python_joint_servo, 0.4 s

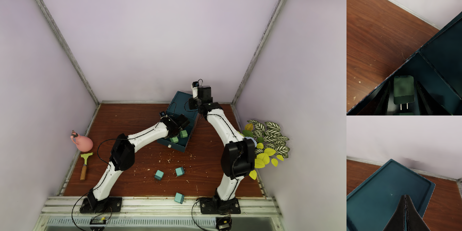R joints 12 102 92 -25 -1 -1, 522 -182 272, 81 19 -56, 24 -97 1, 0. L joints -51 134 122 -59 -37 -75, 409 -29 120, 60 19 -78, 47 -87 15, 51. Camera -113 -58 898, 63 0 -77, 1 -100 1
right.servo_j([0.210, 1.772, 1.612, -0.431, -0.011, -0.020])
right.gripper.move(0.000)
left.servo_j([-0.898, 2.345, 2.130, -1.032, -0.638, -1.311])
left.gripper.move(0.051)

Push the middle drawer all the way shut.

left.servo_j([-1.000, 2.357, 2.312, -1.227, -0.861, -1.410])
